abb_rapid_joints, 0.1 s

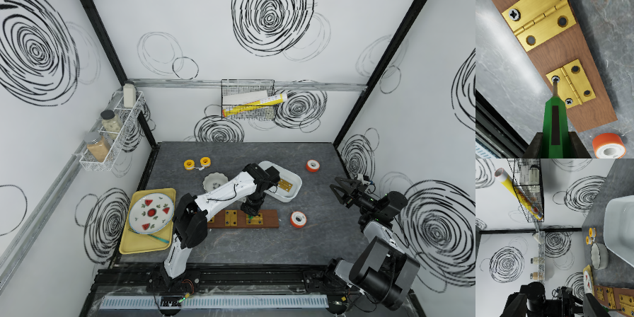R joints -40 70 29 43 -83 92, 298 -327 251, 71 71 0, -1 1 -100, 49. L joints -53 116 109 -85 2 -115, 227 1 144, -4 0 -100, 89 -46 -3, 21. Camera -122 74 900, 64 -2 -77, 0 -100 2
T_ROB_R: MoveAbsJ [-39.8,69.9,29.2,42.8,-83.5,91.9], vmax, fine, tool0;
T_ROB_R: g_MoveTo 48.8;
T_ROB_L: MoveAbsJ [-52.9,116.4,109.4,-84.9,2.0,-115.0], vmax, fine, tool0;
T_ROB_L: g_MoveTo 21.0;

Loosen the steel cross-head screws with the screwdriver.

T_ROB_R: g_MoveTo 49.2;
T_ROB_L: MoveAbsJ [-53.6,115.3,110.3,-86.2,0.0,-83.6], vmax, fine, tool0;
T_ROB_L: g_MoveTo 0.0;
